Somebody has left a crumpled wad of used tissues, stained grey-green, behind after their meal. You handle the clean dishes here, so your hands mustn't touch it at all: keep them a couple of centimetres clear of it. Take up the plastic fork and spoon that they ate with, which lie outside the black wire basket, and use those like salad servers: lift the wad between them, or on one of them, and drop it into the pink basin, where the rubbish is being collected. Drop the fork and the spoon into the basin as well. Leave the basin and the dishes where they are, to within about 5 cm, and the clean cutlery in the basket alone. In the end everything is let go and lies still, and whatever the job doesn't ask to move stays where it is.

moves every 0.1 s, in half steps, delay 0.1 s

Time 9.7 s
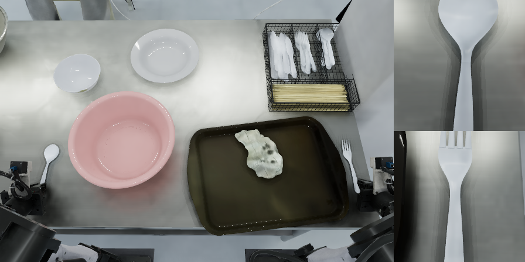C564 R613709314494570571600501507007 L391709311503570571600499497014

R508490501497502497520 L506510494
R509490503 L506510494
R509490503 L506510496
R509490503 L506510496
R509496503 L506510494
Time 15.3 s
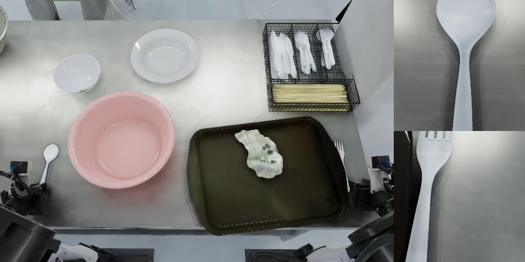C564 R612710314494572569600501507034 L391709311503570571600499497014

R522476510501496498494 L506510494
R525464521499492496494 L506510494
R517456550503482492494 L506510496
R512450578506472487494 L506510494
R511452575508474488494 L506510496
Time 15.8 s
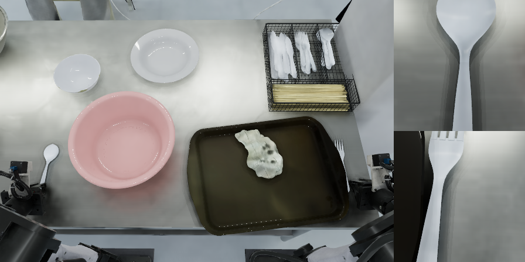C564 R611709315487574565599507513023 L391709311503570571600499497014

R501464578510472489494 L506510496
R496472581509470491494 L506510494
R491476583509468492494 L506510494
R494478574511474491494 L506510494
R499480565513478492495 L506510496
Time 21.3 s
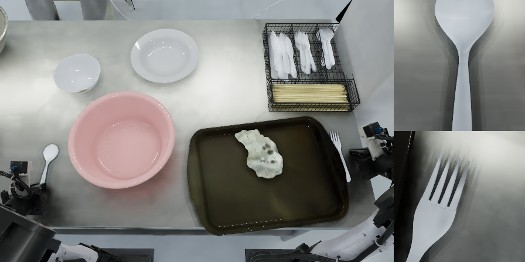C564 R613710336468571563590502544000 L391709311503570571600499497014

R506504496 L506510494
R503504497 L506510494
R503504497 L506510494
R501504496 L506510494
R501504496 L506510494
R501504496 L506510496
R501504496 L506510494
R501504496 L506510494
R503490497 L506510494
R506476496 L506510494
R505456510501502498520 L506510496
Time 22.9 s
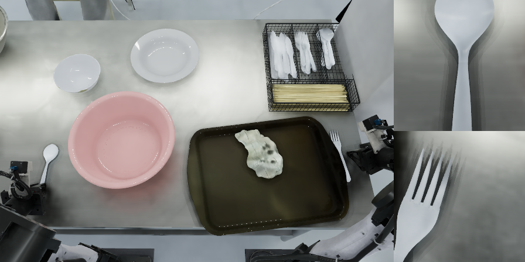C564 R615708339472579555590502543044 L391709311503570571600499497014

R447442590522498510500 L506510494
R443450588521496511500 L506510496
R443464570518496515500 L506510494
R449476557516496514500 L506510494
R458472543516496514500 L506510494
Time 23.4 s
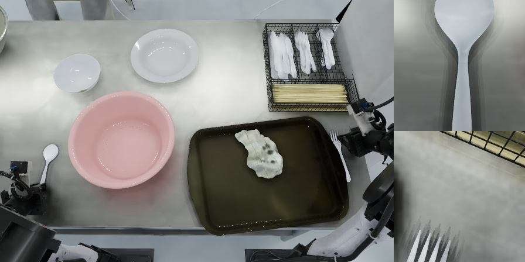C564 R610707350475579556590498543044 L391709311503570571600499497014

R458478530516494516500 L506510494
R460482525516494516500 L506510496
R458486524516492516500 L506510494
R454488518515492518500 L506510494
R454488518515492518500 L506510496
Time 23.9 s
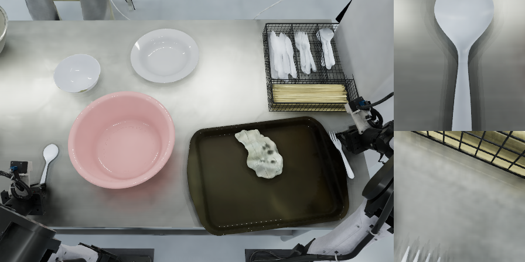C564 R611709353477578558591497541044 L391709311503570571600499497014

R453492516513490517500 L506510494
R452492511511490516500 L506510494
R452498511509490518500 L506510494
R453504509509490518500 L506510494
R453504509507490517500 L506510494
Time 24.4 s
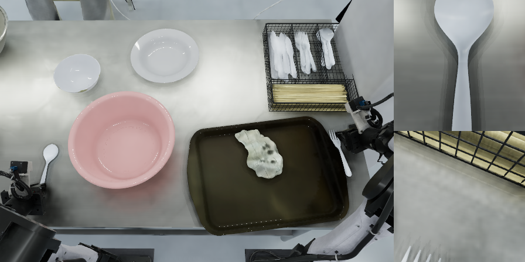C564 R611709354476576560591496541044 L391709311503570571600499497014

R454504506505492516500 L506510494
R452504505505492516500 L506510494
R452504505505492516500 L506510494
R453504503505492516500 L506510494
R453504503503490516500 L506510494
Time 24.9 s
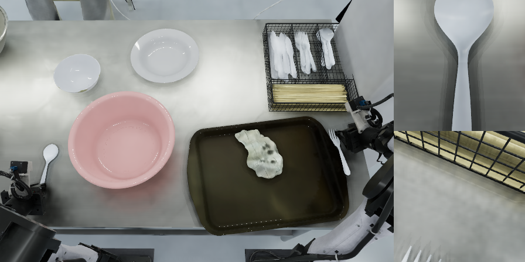C564 R610709355476575562591496541044 L391709311503570571600499497014

R455504502501492515500 L506510494
R458504501502492513500 L506510494
R462504500502492513500 L506510494
R469504498501494511500 L506510494
R471504499501494511500 L506510494
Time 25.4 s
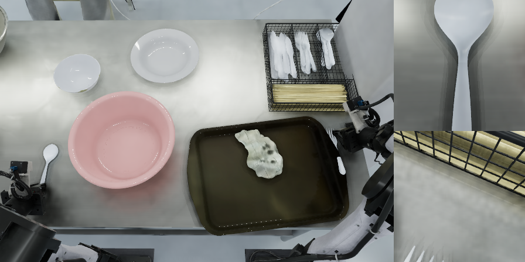C564 R608709355473574562591497542044 L391709311503570571600499497014

R475504498501496509500 L506510494
R485500499501496504500 L506510494
R488502498 L506510496
R490502499 L506510494
R490502499 L506510494
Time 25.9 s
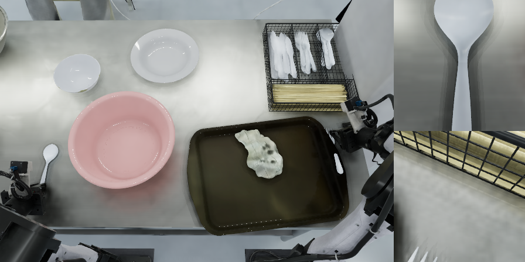C564 R606709355470573562590499544044 L391709311503570571600499497014

R492502499 L506510494
R492502499 L506510494
R492502497 L506510494
R492502497 L506510494
R494502498 L506510494
R494502498 L506510496
R496502499 L506510494
L506510494
L506510494
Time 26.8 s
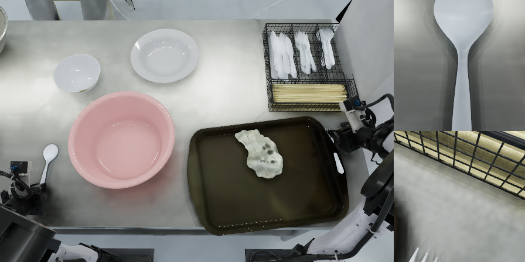C564 R605709355469572562589500545044 L391709311503570571600499497014

L506510494
L506510494
R501504498 L506510494
R501506498 L506510494
R501506498 L506510494
R503506499 L506510494
R507506498 L506510494
R510506495 L506510494
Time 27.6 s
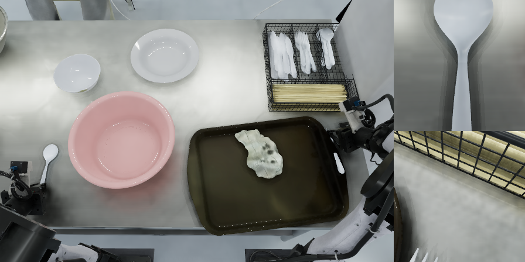C564 R604710355468572562589501545044 L391709311503570571600499497014

R515506492 L506510494
R520506492 L506510494
R520504492 L506510494
R523504493 L506510494
R523504495499504496500 L506510494
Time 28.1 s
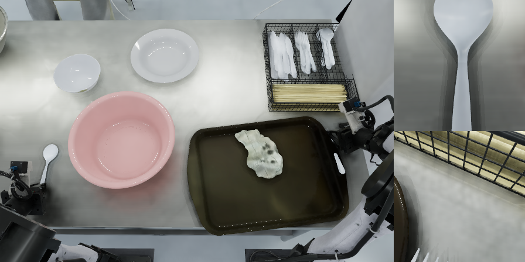C564 R604710355466571562589502546044 L391709311503570571600499497014

R525504496497504495500 L506510494
R525504496497504495500 L506510494
R525504496498504493500 L506510494
R525504496498504493500 L506510494
R525504496498504493500 L506510494
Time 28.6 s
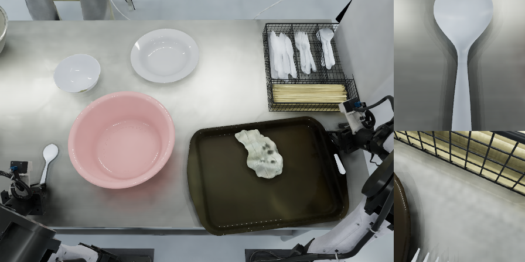C564 R604710355465570562588503546044 L391709311503570571600499497014

R525504496498504493500 L506510494
R525504496498504493500 L506510494
R525504496498504493500 L506510494
R525504496498504493500 L506510494
R525504496498504493500 L506510494
R529504495499504489500 L506510494
R532504492500504487500 L506510494
R537502489503504486500 L506510494
R542502489503504484500 L506510494
R547504484501506485500 L506510494
R555504480499506485500 L506510494
R564504479499508485500 L506510494
R570502479499508485500 L506510494
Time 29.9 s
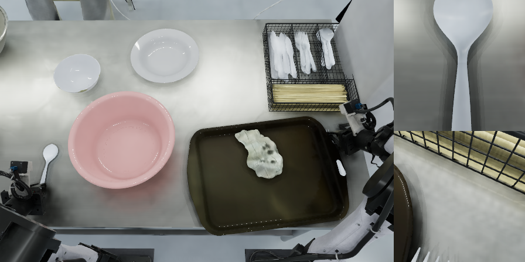C564 R604710353464569563588502548044 L391709311503570571600499497014

R576502481499508485500 L506510494
R580502482497508482500 L506510494
R583502484499508478500 L506510494
R585502484497510478500 L506510494
R580502487497510478500 L506510494
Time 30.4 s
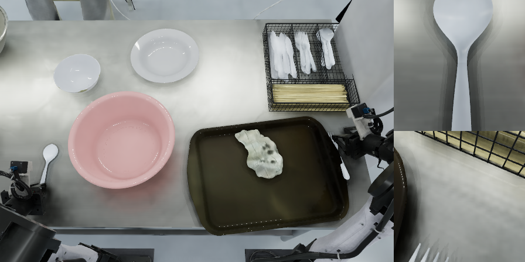C564 R608710351462567563587504549045 L391709311503570571600499497014

R578502488497510478500 L506510494
R578502488497510478500 L506510494
R578502488495510477500 L506510494
R580502487495510477500 L506510494
R580502487495510477500 L506510494
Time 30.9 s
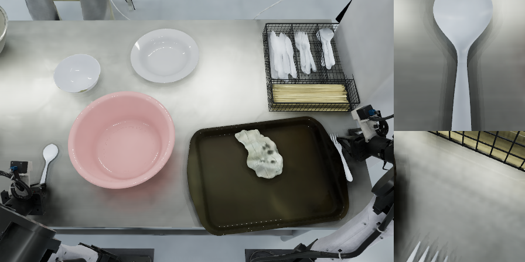C564 R611710350461567563587504549045 L391709311503570571600499497014

R578502488497510478500 L506510494
R571502490497510478500 L506510494
R566502491495510477500 L506510494
R566502492495510477500 L506510494
R566502492495510477500 L506510494
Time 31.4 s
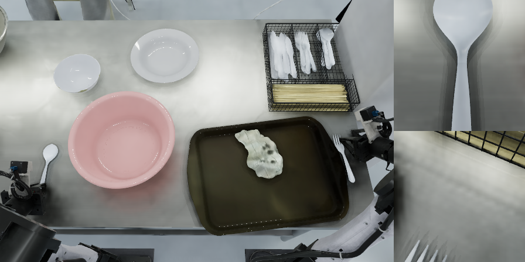C564 R612710349461567563587504549045 L391709311503570571600499497014

R564502492495510477500 L506510494
R566502492495510477500 L506510494
R564502492495510477500 L506510494
R564502492495510477500 L506510494
R564502492495510477500 L506510494
R564502492494510479500 L506510494
R564502492494512479500 L506510494
R566502492495512477500 L506510494
R565502490494512479500 L506510494
R500500500500500500500 L506510494
L506510494
R506500500 L506510494
R509500499 L506510494
R509500499 L506510494
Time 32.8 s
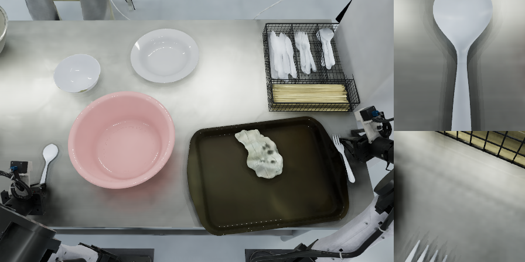C564 R612710349461567563587504549045 L391709311503570571600499497014

R509500499 L506510494
R509500499 L506510494
R509500499 L506510494
R509500499 L506510494
R509500499 L506510494
R511502499501502498495 L506510494
R512502502501502498495 L506510494
R516502503499500497494 L506510494
R521502505499500497494 L506510494
R527502507499502496494 L506510494
R531502508500502494494 L506510494
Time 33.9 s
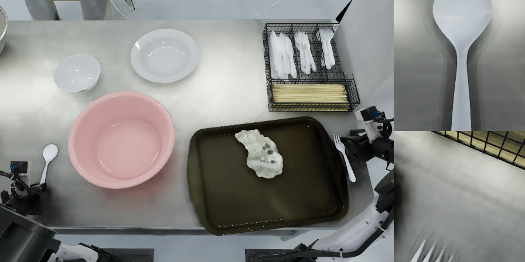C564 R612710349459566563586506550036 L391709311503570571600499497014

R533502509498502493494 L506510494
R537502510499502491494 L506510494
R539502511499502491494 L506510494
R539504509497502491494 L506510494
R537502508497502489494 L506510494
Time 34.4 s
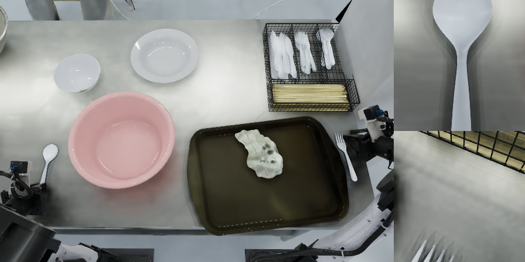C564 R614710350457565563586508550025 L391709311503570571600499497014

R534502505497504489494 L506510494
R530502504497504489494 L506510494
R528502503497504489494 L506510494
R527502501497504491494 L506510494
R525502500497504491494 L506510494
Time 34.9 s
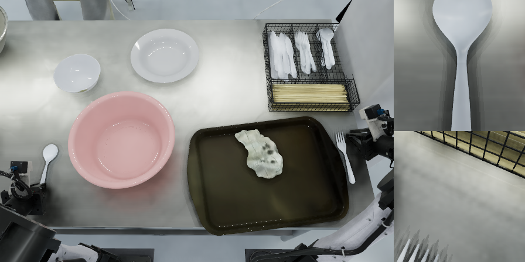C564 R615710351458565563586507551014 L391709311503570571600499497014

R525502500497504491500 L506510494
R527502501497504491500 L506510494
R527502501497504491500 L506510494
R527502501497504491500 L506510494
R527502501497504491500 L506510494
R527502501497504491500 L506510494
R527502501497504491500 L506510494
R527502501497504491500 L506510494
R527488501497504491500 L506510494
R529476501497504489500 L506510494
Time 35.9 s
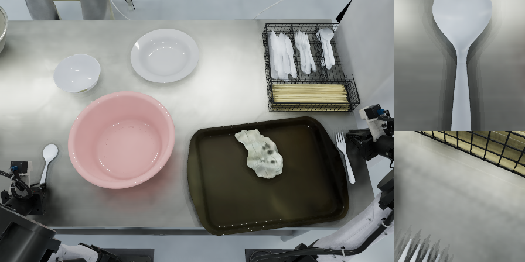C564 R615710351457565563586507551010 L391709311503570571600499497014

R533456496499506489500 L506510494
R535436491502508488500 L506510494
R534420467503514486500 L506510494
R532402449506520483500 L506510494
R521400437509524484500 L506510494
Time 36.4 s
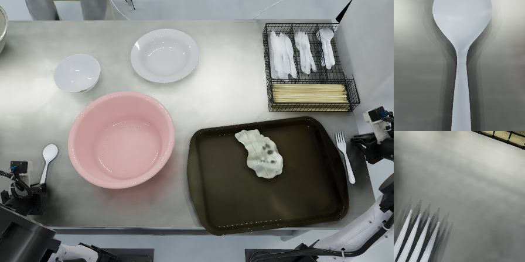C564 R618708343463572558589509544010 L391709311503570571600499497014

R511406436513526487500 L506510494
R504420449514522490500 L506510494
R500434456516520491510 L506510494
R497440465516518491510 L506510494
R494442468518518491506 L506510494
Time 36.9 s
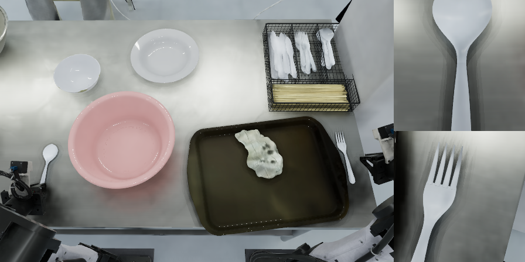C564 R617704328475576560595507531016 L391709311503570571600499497014

R499442483518514491500 L506510494
R494444494520510492514 L506510494
R490446505520506492514 L506510494
R487448508519504494507 L506510494
R492446512519504494500 L506510494
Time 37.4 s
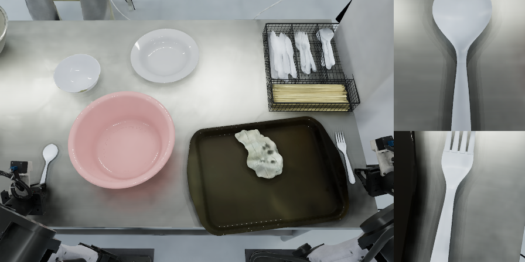C564 R614704321482578560597505523032 L391709311503570571600499497014

R493448515519502494500 L506510494
R493448515520502492500 L506510494
R496448518522500492500 L506510494
R496450520521500494500 L506510494
R496452524521500494500 L506510494
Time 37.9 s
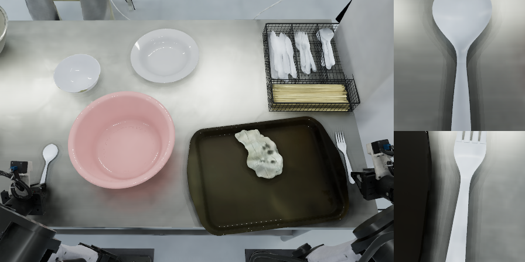C564 R612705319483578560598505521032 L391709311503570571600499497014

R498450525521500494500 L506510494
R503446524522498492500 L506510494
R504444527522498492500 L506510494
R504446527522498492500 L506510494
R504446527522498492500 L506510494
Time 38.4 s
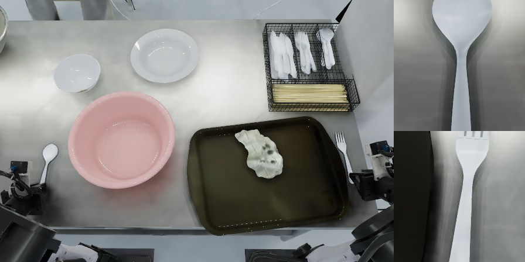C564 R611705318484578560598505520032 L391709311503570571600499497014

R504446527521496494500 L506510494
R501452523518496496500 L506510494
R499466521515496499500 L506510494
R501474515511498499500 L506510494
R503484511507498498500 L506510494
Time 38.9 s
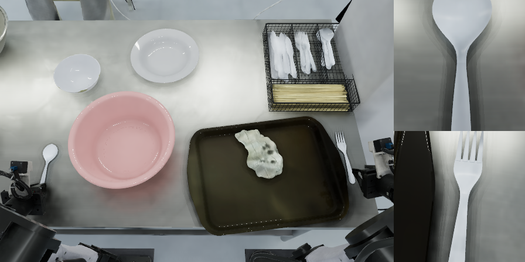C564 R611700320485574566598501520032 L391709311503570571600499497014

R506488508 L506510494
R506492506 L506510494
R505494504 L506510494
R504498501 L506510494
L506510494
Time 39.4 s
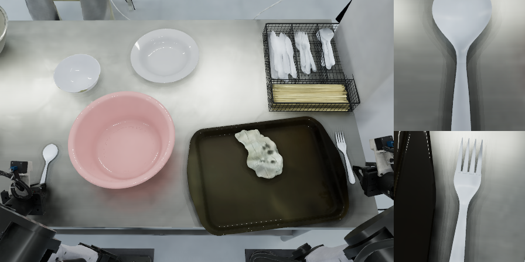C564 R611699321485573567598500521032 L391709311503570571600499497014

L506510494
L506510494
R499516504499502502500 L506510494
R496532507 L506510494
R489536503496502505500 L506510494
R478554490492502512500 L506510494
R476564484489502513500 L506510494
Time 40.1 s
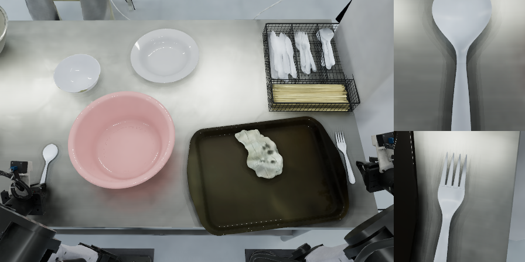C564 R614698325489570570598494521032 L391709311503570571600499497014

R477560482489502513500 L506510494
R477556482489500513500 L506510494
R479554482490500511500 L506510494
R480554483490500511500 L506510494
R479552482491500509500 L506510494
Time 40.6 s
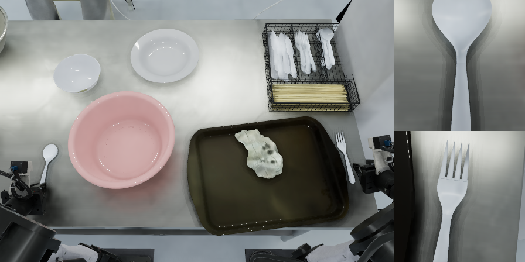C564 R614703325488571570598496520032 L391709311503570571600499497014

R479550482491500509500 L506510494
R477548482491500509500 L506510494
R477546482491500509500 L506510494
R477544482491500509500 L506510494
R477544482491500509500 L504510493
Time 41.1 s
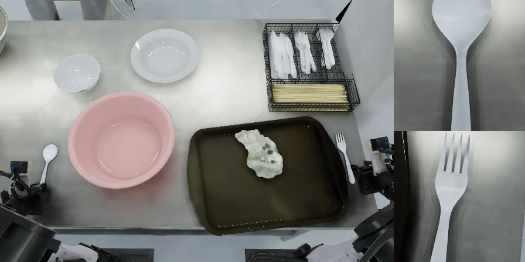C564 R614705325488571570598496520032 L391709311503570571600499497014

R477542482491500509500 L504510493
R477540482490500511500 L506510494
R477536482491500509500 L506510494
R477536482491500509500 L506510494
R477534482491500509500 L506510494
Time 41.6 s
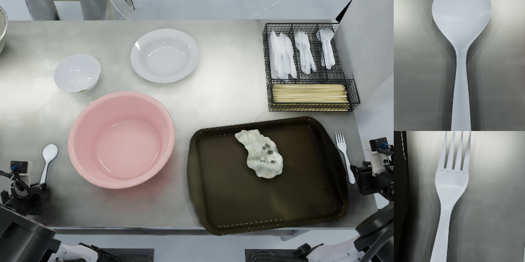C564 R614706325488571570598496520032 L391709311503570571600499497014

R477534482491500509500 L506510494
R482528485493500508500 L506510494
R491518491496500505500 L504510493
R491516491494500504500 L504510493
R494514492 L506510494
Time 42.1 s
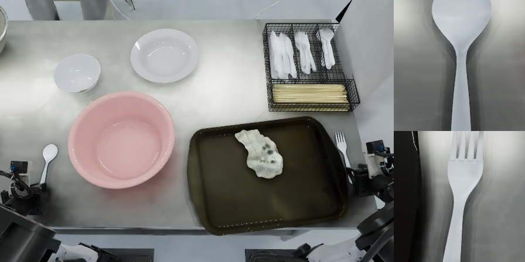C564 R611710323485572568598501521032 L391709311503570571600499497014

R499504496 L506510494
R499504496 L506510494
R499504496 L506510494
R501504496 L506510494
R501504496 L506510494
R501504498 L506510494
L506510494
L506510494
L506510494
L506510494
L504510493
L506510494
L506510494
L504510493
R501502498500500500493 L506510494494500498490
R501502498500500500493 L506510494
